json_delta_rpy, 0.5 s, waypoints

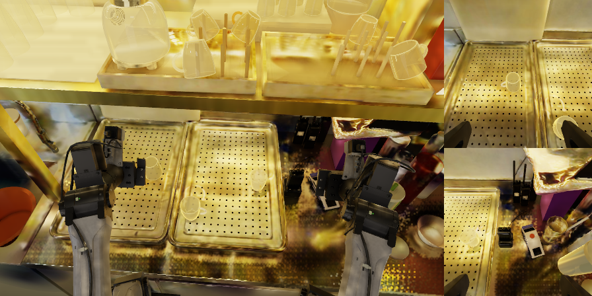R 274 -280 345, 83 -3 -56, -3 -100 0, 92. L 272 280 348, 84 3 -54, 2 -100 -1, 92. Camera -184 -6 940, 67 4 -74, 7 -100 1

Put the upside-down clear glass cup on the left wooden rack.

{"left": {"position": {"x": 3.8, "y": -30.4, "z": -46.5}, "rotation": {"roll": 9.9, "pitch": 12.3, "yaw": -12.1}}}
